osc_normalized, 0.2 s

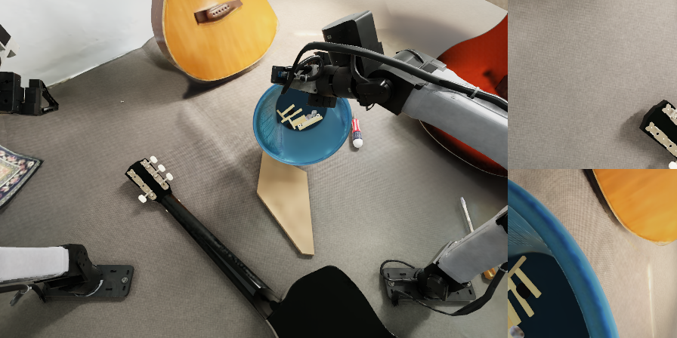R 388 -99 274, 69 37 -62, 69 -9 72, 7. L 277 446 313, 47 1 -88, -1 -100 -2, 92. Camera -84 5 707, 49 1 -87, 1 -100 0

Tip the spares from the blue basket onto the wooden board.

[-0.014, 0.071, -0.023, -0.009, -0.081, 0.122, 1.00, 0.000, 0.000, 0.000, 0.000, 0.000, 0.000, -1.00]
